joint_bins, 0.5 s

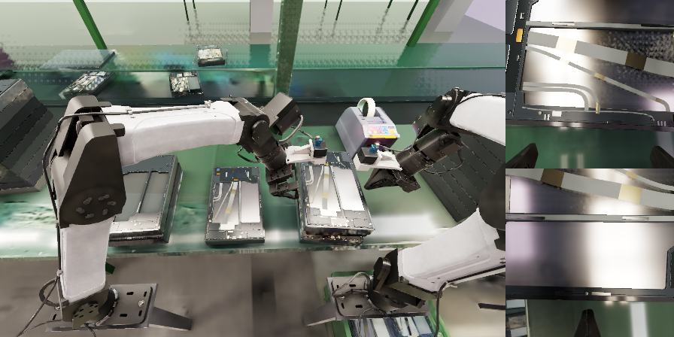R joints -24 88 65 -77 -24 -112, 229 -335 115, 1 44 -90, 100 -7 -2, 0. L joints -54 121 102 -45 21 35, 252 -136 116, -4 -55 -84, -100 7 0, 94. Camera -71 -17 557, 64 -3 -77, -3 -100 1

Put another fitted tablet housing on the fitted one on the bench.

131 129 119 139 128 131 0 127 130 122 139 128 128 254
